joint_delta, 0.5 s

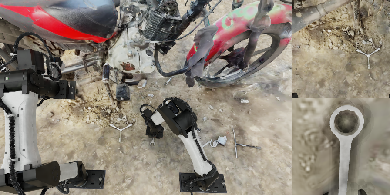R joints 38 140 67 -19 0 46, 273 -65 17, -2 -1 -100, -14 -99 1, 29. L joints 12 78 98 -83 7 11, 282 321 490, 48 -2 -88, -1 -100 2, 94. Camera -84 -5 1048, 53 0 -85, 3 -100 2

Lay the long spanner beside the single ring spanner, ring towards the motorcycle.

R420316406433502305501
